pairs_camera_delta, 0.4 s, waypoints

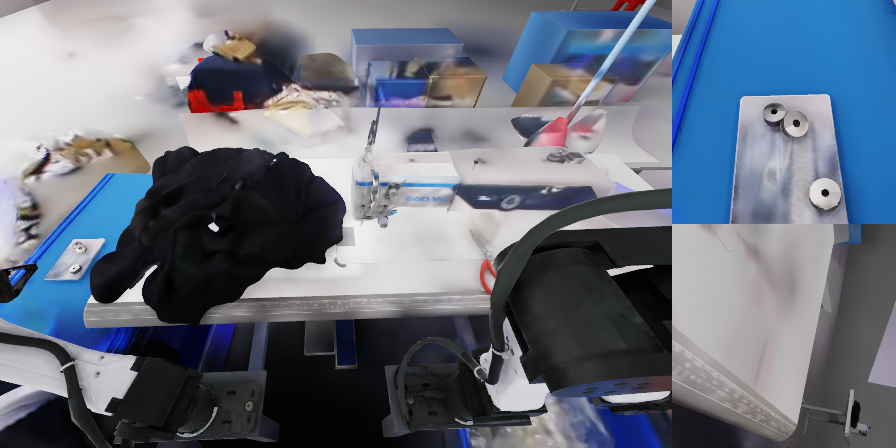R 487 139 480, 57 -37 74, 20 -80 -56, 91. L -681 93 566, 1 -36 93, 100 1 -1, 91. Camera 562, 0 -65 -76

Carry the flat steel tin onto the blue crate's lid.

done
